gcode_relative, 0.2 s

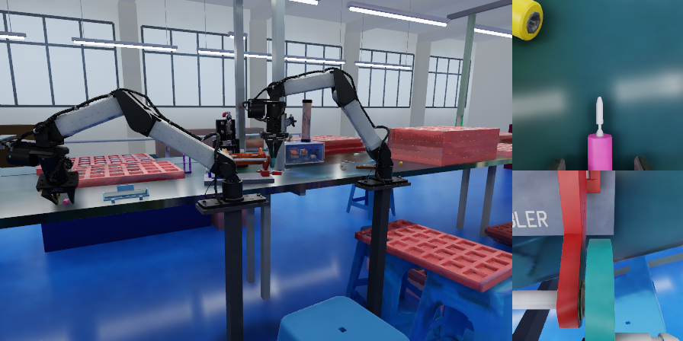R 195 65 120, -1 2 -100, -29 -96 -1, 10. L 252 774 14, 50 -7 -86, -13 -99 1, 40. Camera -882 649 288, 89 -42 -18, -43 -90 0

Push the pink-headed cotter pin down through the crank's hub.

T1 G91 G1 X0.0 Y0.0 Z0.0 A0.0 B0.0 C0.0 S0.0
T2 G91 G1 X-0.2 Y-1.5 Z0.2 A0.0 B0.0 C0.0 S36.3
